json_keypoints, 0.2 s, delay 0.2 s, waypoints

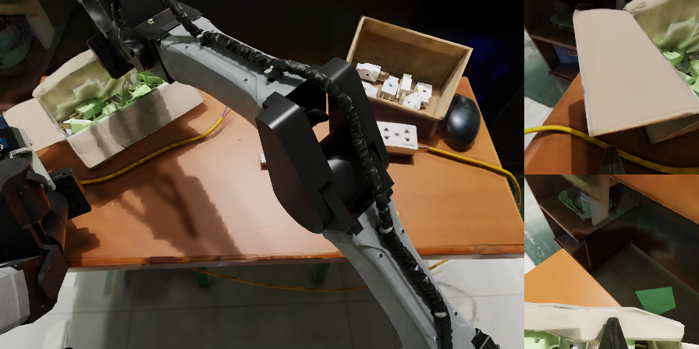R 518 227 111, 59 55 -58, 69 -72 2, 0. L 302 312 50, 79 33 -52, 38 -92 -1, 0. Camera 28 3 564, 46 -3 -89, -4 -100 1
{"right": {"points": [446.5, 160.1, 181.4, 510.7, 233.8, 111.0, 524.6, 219.3, 111.5]}, "left": {"points": [207.2, 272.4, 112.7, 305.4, 302.8, 49.9, 297.8, 321.3, 50.1]}}

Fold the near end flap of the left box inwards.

{"right": {"points": [440.3, 159.6, 170.8, 504.7, 234.4, 101.8, 518.6, 220.1, 102.1]}, "left": {"points": [227.0, 279.3, 112.6, 330.2, 308.4, 57.9, 322.9, 327.1, 57.8]}}
